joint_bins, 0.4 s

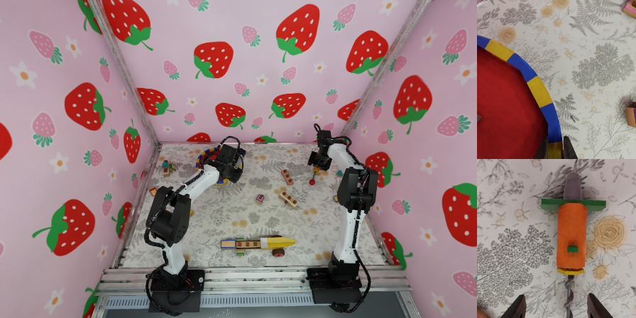R joints -4 130 111 -55 6 23, 506 -351 80, 27 -12 -95, -45 -89 -1, 50. L joints -26 106 80 -29 5 10, 423 78 141, 48 -34 -81, -61 -79 -3, 12. Camera -114 86 904, 63 -2 -78, -2 -100 2

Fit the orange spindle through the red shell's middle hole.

126 134 130 132 128 126 141 128 128 128 128 128 128 0
